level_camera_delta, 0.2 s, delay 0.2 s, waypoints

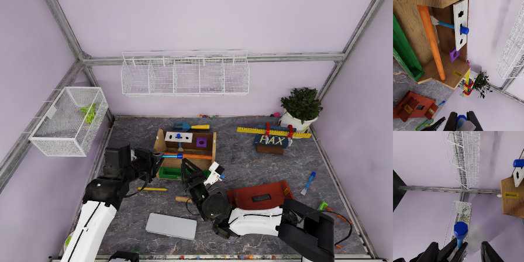R -51 616 356, -46 -23 86, -14 97 18, 43. L -137 599 377, 50 52 70, 7 -83 56, 9. Camera 872, -1 77 64, 100 2 0

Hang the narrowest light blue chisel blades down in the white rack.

R494496512500500501501 L500500500500501500491
